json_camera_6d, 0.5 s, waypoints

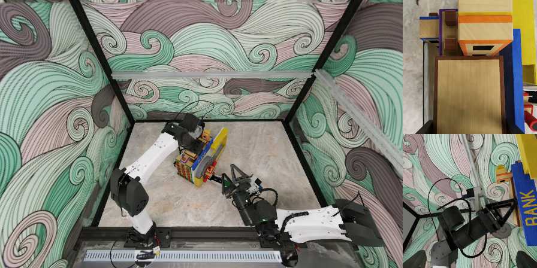R 110 153 648, -35 -80 49, -27 58 77, 85. L -30 64 813, 26 28 92, 84 40 -36, 63. Camera 876, -1 -65 -76
{"right": {"position": [0.110, 0.153, 0.648], "rotation": [0.899, -0.137, 0.416, -0.267, 0.581, 0.769], "gripper": 0.085}, "left": {"position": [-0.030, 0.064, 0.813], "rotation": [0.467, -0.875, 0.130, 0.845, 0.398, -0.358], "gripper": 0.063}}

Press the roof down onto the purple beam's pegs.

{"right": {"position": [0.110, 0.153, 0.648], "rotation": [0.900, -0.137, 0.414, -0.266, 0.581, 0.769], "gripper": 0.085}, "left": {"position": [-0.032, 0.064, 0.815], "rotation": [0.470, -0.874, 0.128, 0.844, 0.401, -0.356], "gripper": 0.023}}
